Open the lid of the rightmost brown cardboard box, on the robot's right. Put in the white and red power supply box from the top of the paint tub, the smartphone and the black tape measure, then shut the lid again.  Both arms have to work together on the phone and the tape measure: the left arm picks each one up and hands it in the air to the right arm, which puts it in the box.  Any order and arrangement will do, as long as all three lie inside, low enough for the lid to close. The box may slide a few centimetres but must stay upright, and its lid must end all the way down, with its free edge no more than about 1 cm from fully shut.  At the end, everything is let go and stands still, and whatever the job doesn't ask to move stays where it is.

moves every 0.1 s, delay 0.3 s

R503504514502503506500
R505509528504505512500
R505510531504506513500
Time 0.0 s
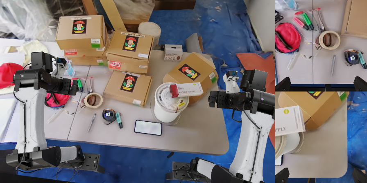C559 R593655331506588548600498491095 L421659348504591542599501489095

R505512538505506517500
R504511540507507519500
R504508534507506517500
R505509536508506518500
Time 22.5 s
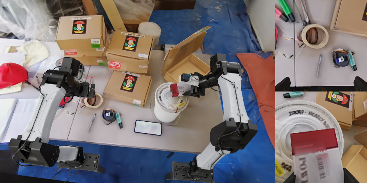C559 R560671355441579520510482598061 L438676350507595530600494494095

R518489534503517503490 L511519501497494500500
R521499538500519503490 L512519502498494501500
R519499535501517502490 L510517501498495501500
R522501537502518500490 L511519499498495501500
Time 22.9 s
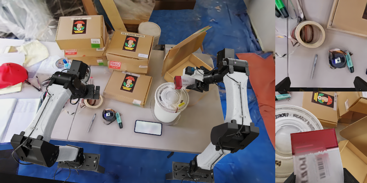C559 R564664361443576531521477595061 L442681349507596528600493497095

R524502539503520499490 L511519499498494501500
R523500537503518499490 L509518499498494501500
R525505540503519499490 L510518498497495501500
R527508542503520498490 L510519498498494502500
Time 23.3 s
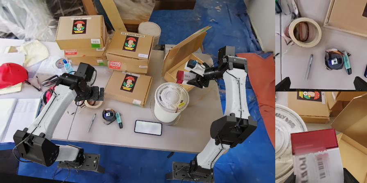C559 R569667370446576536537483591061 L446685349507596526600493500095

R525507539504519498490 L509519497498495502500
R527508541504520498490 L510520495498495502500
R528508543505520498490 L508519495498494502500
R528507543505520498490 L508518495498494503500
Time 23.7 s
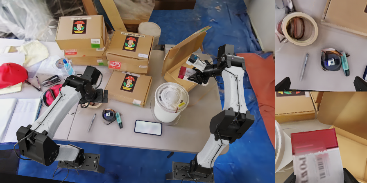C559 R574672379452578541552487585060 L450690347506597523600494503095

R526510544505519497490 L508519495498495503500
R524512545506519497490 L507519494498495503500
R523513546506518497490 L506520493498494503500
R517516546507516497490 L507520492498494503500
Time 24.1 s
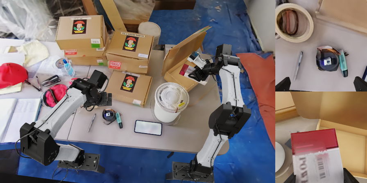C559 R579680388460580545565491575060 L455695345504598521600494505095

R511517546507514497490 L507520492499494503500
R507514542508512497490 L506518493499495503500
R501510538509508497490 L504517493499495503500
R499504534510506496490 L503515495499495503500
